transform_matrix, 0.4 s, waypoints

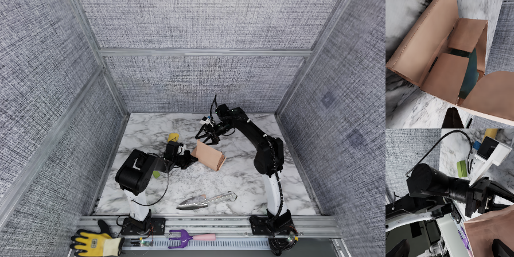R 357 29 198, -31 84 -44, 14 -42 -90, 85. L 332 51 39, 29 -83 -49, 18 -45 87, 0. Camera -124 72 881, 64 0 -77, 0 -100 0
right matrix: 0.942 0.141 -0.305 0.357 0.336 -0.420 0.843 0.029 -0.010 -0.896 -0.443 0.198; gripper: 0.085
left matrix: 0.941 0.181 0.286 0.332 0.338 -0.451 -0.826 0.051 -0.021 0.874 -0.485 0.039; gripper: 0.000

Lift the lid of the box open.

right matrix: 0.936 0.141 -0.322 0.343 0.351 -0.417 0.839 0.020 -0.015 -0.898 -0.440 0.199
left matrix: 0.941 0.180 0.285 0.332 0.336 -0.450 -0.827 0.051 -0.021 0.874 -0.485 0.039
